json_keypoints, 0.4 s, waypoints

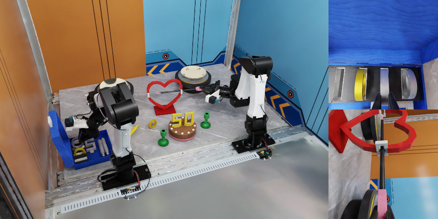R 349 -192 118, 61 79 -3, 7 -2 100, 10. L 215 455 70, 5 63 -77, 99 5 11, 10. Camera -760 404 920, 75 -26 -60, -33 -94 0
{"right": {"points": [275.9, -287.5, 121.8, 347.9, -192.1, 103.6, 350.1, -192.7, 133.2]}, "left": {"points": [209.3, 379.1, 162.3, 230.1, 455.8, 71.3, 200.7, 454.2, 68.0]}}

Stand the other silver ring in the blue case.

{"right": {"points": [275.9, -287.4, 121.8, 348.4, -192.3, 108.4, 349.9, -192.7, 128.3]}, "left": {"points": [219.0, 381.5, 150.5, 230.3, 456.6, 57.1, 210.4, 455.6, 56.0]}}
